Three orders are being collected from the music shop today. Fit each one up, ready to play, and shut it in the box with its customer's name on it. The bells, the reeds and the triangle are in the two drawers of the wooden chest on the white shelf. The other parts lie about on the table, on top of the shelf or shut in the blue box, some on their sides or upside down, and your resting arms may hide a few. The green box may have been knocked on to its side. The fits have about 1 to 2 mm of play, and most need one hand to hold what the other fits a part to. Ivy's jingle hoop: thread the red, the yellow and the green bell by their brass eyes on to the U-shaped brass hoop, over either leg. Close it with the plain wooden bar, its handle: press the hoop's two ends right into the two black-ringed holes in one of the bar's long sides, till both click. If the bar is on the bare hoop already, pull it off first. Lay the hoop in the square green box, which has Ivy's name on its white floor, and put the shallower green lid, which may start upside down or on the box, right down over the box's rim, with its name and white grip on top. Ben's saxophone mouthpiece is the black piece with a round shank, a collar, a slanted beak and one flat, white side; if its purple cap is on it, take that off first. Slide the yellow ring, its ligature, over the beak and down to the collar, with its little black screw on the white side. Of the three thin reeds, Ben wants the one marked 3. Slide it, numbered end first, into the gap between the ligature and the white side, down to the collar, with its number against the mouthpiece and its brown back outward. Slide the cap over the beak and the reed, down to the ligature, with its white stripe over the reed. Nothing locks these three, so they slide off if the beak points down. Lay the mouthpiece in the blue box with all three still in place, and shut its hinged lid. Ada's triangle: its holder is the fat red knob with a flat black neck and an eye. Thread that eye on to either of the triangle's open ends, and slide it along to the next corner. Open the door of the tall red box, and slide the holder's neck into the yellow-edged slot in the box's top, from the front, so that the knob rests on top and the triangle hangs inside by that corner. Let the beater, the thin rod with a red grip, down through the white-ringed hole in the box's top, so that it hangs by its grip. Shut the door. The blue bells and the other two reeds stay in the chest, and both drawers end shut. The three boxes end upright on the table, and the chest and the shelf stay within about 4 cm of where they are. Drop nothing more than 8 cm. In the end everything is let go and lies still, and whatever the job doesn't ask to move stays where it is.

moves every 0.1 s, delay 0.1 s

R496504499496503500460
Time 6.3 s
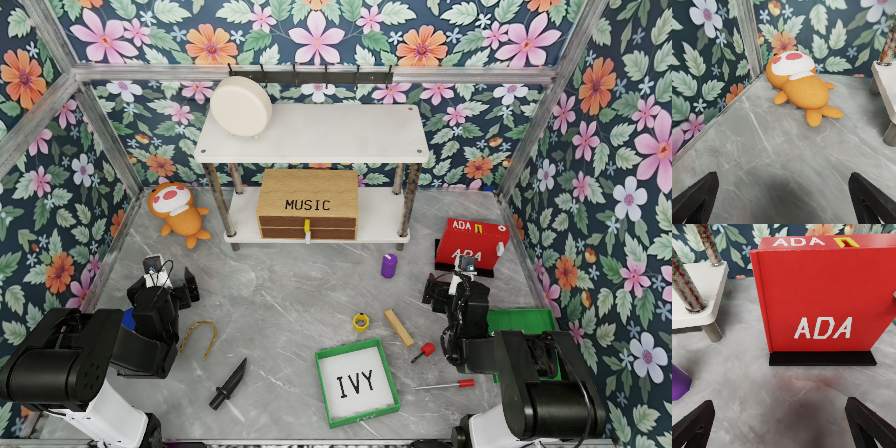C550 R570703383513537592599501485094 L398698380468528591595508531095

R492508497493505500460
R479504500491506499460
R469494506492506499478
R456482514495505499487
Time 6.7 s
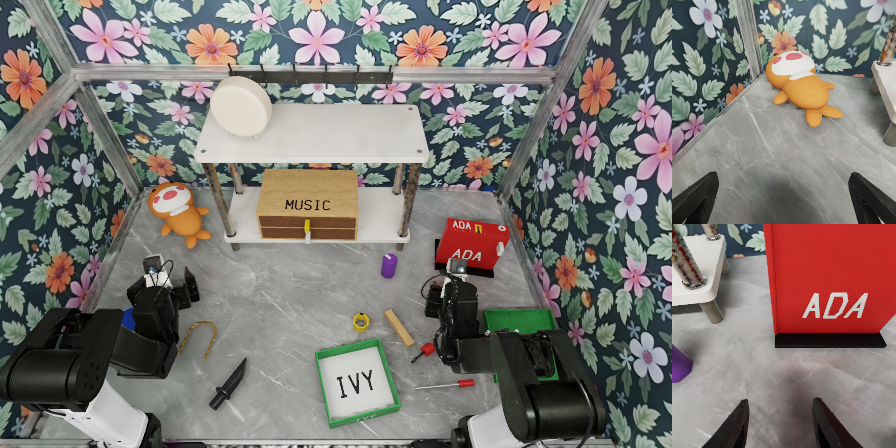C550 R564707381515545588599498484041 L398698380468528591595508531095

R450478516495505499500
R446479515494504499500
R445483514492503499500
R445488512490503498500
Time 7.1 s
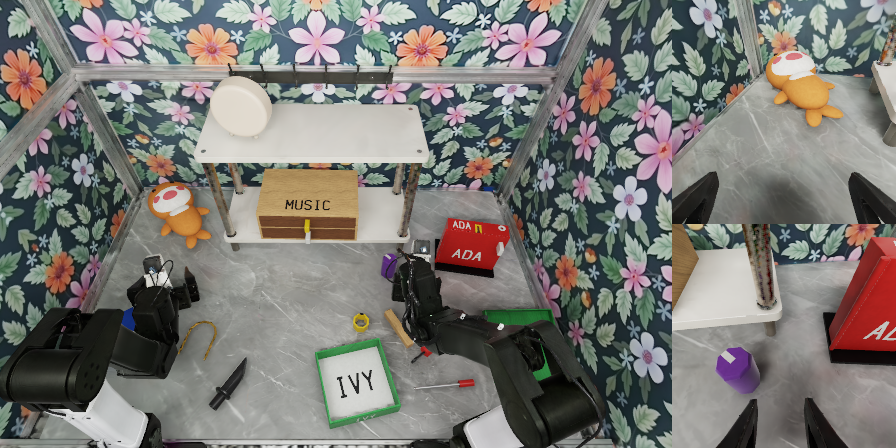C550 R543699388511548587599498488034 L398698380468528591595508531095

R445489511490503498500
R444488511490503497500
R444487510490502497500
R445487510490502496500
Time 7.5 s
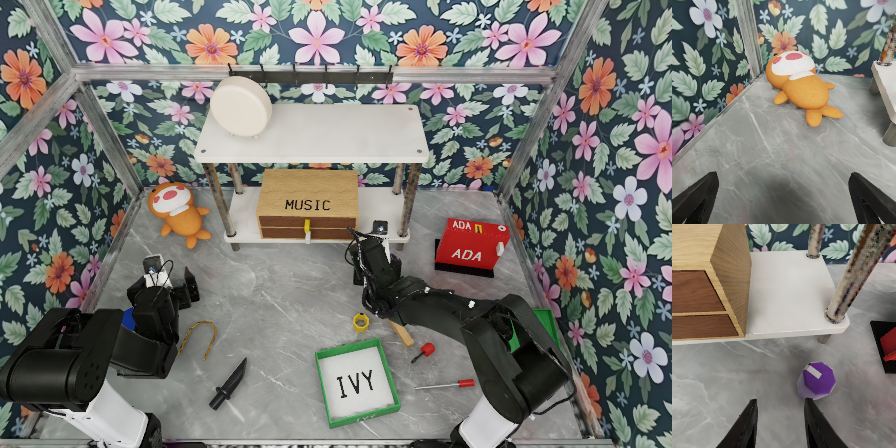C550 R521694393508554584600497493034 L398698380468528591595508531095

R446488509490502496500
R446487509491501496500
R446487509492501496500
R453487509494501497500
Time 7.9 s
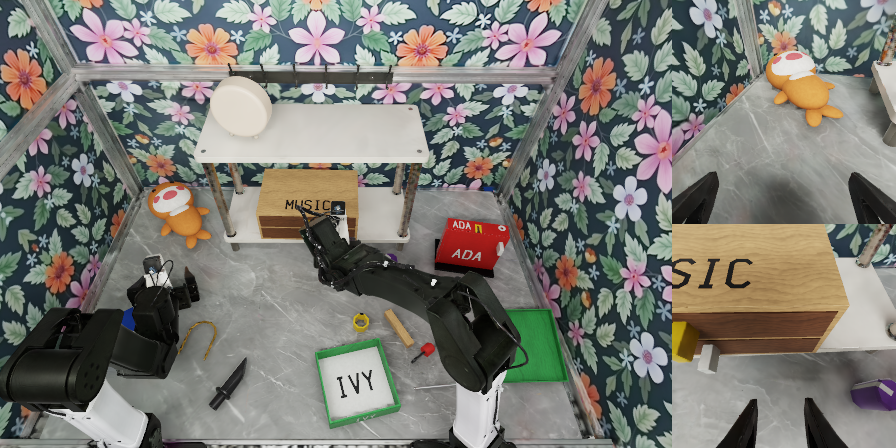C550 R498688399505560580600496496034 L398698380468528591595508531095

R459486509496501497500
R472488508498501498500
R479488509500502499500
R491493505
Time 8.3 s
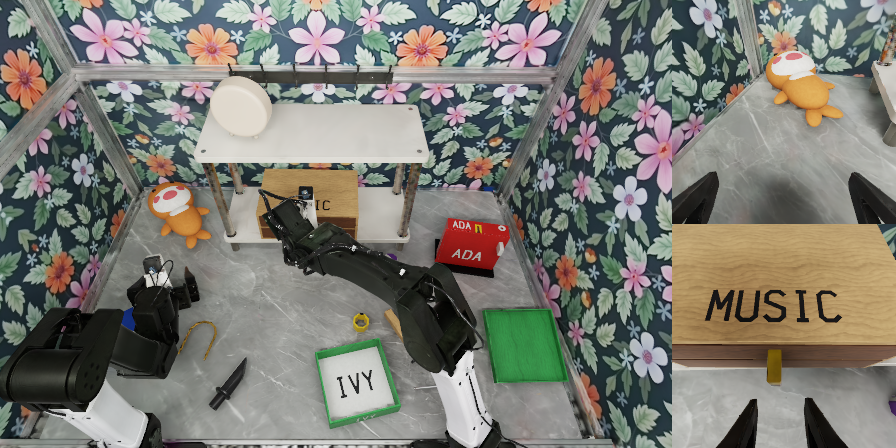C550 R482683403502562578600498499034 L398698380468528591595508531095

R498496502
R502499499
R502498499
R501497500
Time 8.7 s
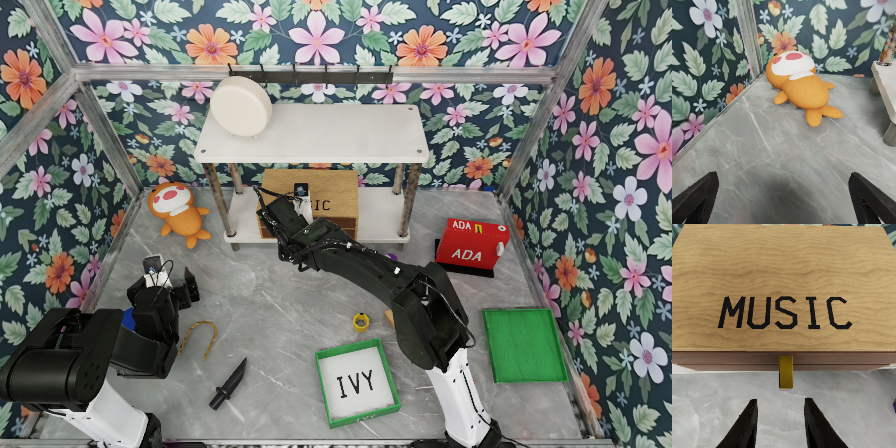C550 R481682404503562578600497499034 L398698380468528591595508531095

R501497500
R500497501
R500498501
hold
